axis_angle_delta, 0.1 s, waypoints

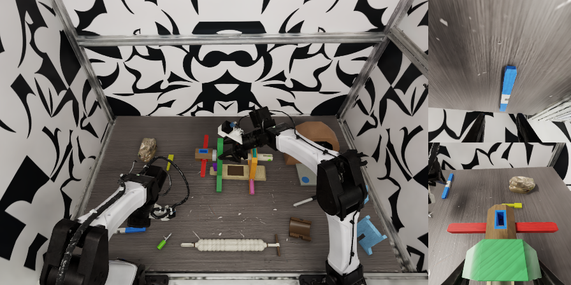R 417 33 172, 4 86 -50, 100 -5 0, 64. L 195 328 72, 1 41 -91, -99 -10 -5, 34. Camera -126 59 882, 63 0 -78, 0 -100 0

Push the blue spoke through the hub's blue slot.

right position: -0.2 0.2 0.0; rotation: -0.70 0.31 -0.64 0.5; gripper: 5.0
left position: -1.3 0.7 -0.9; rotation: 0.18 0.92 -0.34 3.5; gripper: 3.5
